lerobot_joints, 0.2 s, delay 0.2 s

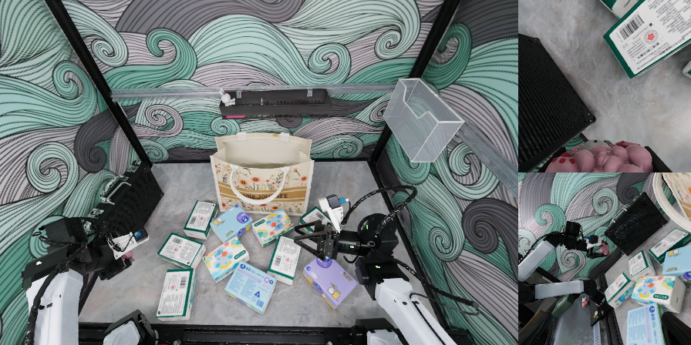R joints 4 55 24 28 -77 44, 209 -128 266, 17 99 0, 68 -12 -72, 93. L joints 33 51 49 -62 15 85, 200 378 172, 51 1 -86, -72 -54 -44, 61. Camera -65 -48 802, 68 4 -73, 2 -100 -4
{"right_j1.pos": 3.6, "right_j2.pos": 54.8, "right_j3.pos": 23.9, "right_j4.pos": 28.1, "right_j5.pos": -77.1, "right_j6.pos": 44.1, "right_grip.pos": 99, "left_j1.pos": 32.7, "left_j2.pos": 51.0, "left_j3.pos": 49.4, "left_j4.pos": -61.5, "left_j5.pos": 14.6, "left_j6.pos": 85.3, "left_grip.pos": 65}

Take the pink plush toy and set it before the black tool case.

{"right_j1.pos": 3.6, "right_j2.pos": 54.8, "right_j3.pos": 23.9, "right_j4.pos": 28.1, "right_j5.pos": -77.1, "right_j6.pos": 44.1, "right_grip.pos": 100, "left_j1.pos": 38.9, "left_j2.pos": 59.3, "left_j3.pos": 50.7, "left_j4.pos": -63.7, "left_j5.pos": 7.0, "left_j6.pos": 87.3, "left_grip.pos": 22}
